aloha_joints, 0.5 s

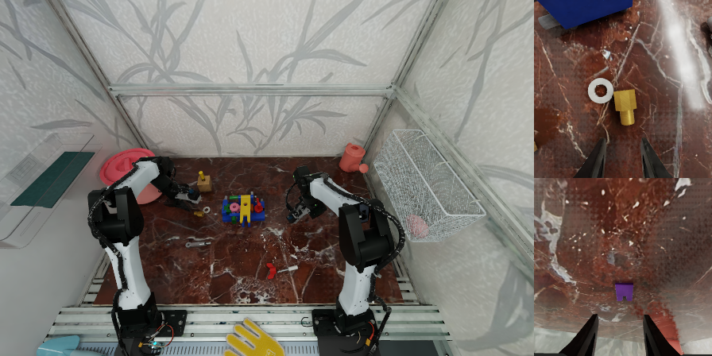R joints 15 112 81 -55 19 -104, 379 -258 54, 16 -29 -94, 88 48 0, 42. L joints 4 129 106 -77 24 113, 401 268 57, -12 -42 -90, -96 28 -1, 28. Camera -53 -57 797, 64 0 -77, 0 -100 0
[0.074, 2.251, 1.856, -1.346, 0.417, 1.976, 0.30, 0.265, 1.957, 1.413, -0.953, 0.332, -1.816, 0.45]

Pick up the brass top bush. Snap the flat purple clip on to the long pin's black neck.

[0.076, 2.209, 1.682, -1.177, 0.470, 1.870, 0.35, 0.243, 1.981, 1.345, -0.821, 0.325, -1.879, 0.44]
